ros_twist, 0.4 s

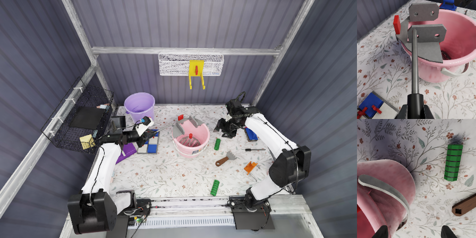R 328 -175 194, 23 31 -92, -34 -86 -37, 54. L 294 193 247, 47 -74 -48, -86 -51 -5, 16. Camera -141 71 878, 64 -2 -76, -2 -100 1

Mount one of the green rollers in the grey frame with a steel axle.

right_twist: {linear: {x: 0.035, y: -0.027, z: -0.089}, angular: {x: -0.29, y: 0.25, z: 0.02}}
right_gripper: {position: 0.054}
left_twist: {linear: {x: 0.000, y: 0.000, z: 0.001}, angular: {x: 0.00, y: 0.00, z: 0.00}}
left_gripper: {position: 0.000}
